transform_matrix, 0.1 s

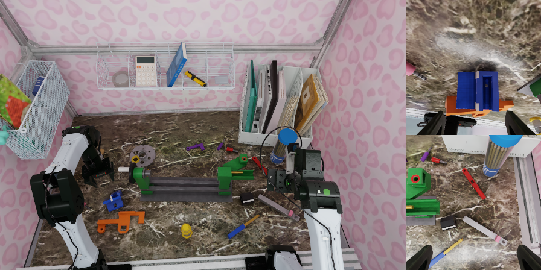R 229 -330 257, 54 -5 -84, -10 -99 -1, 93. L 320 325 95, -29 -10 -95, 34 -94 -1, 64. Camera -88 -45 979, 57 -3 -82, -5 -100 0
right matrix: 0.834 -0.105 0.541 0.229 -0.091 -0.995 -0.051 -0.330 0.544 -0.007 -0.839 0.257; gripper: 0.093
left matrix: 0.893 0.344 -0.291 0.320 0.329 -0.939 -0.101 0.325 -0.308 -0.005 -0.951 0.095; gripper: 0.064

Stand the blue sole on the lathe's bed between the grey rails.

left matrix: 0.863 0.351 -0.362 0.311 0.330 -0.936 -0.122 0.311 -0.381 -0.014 -0.924 0.090; gripper: 0.063
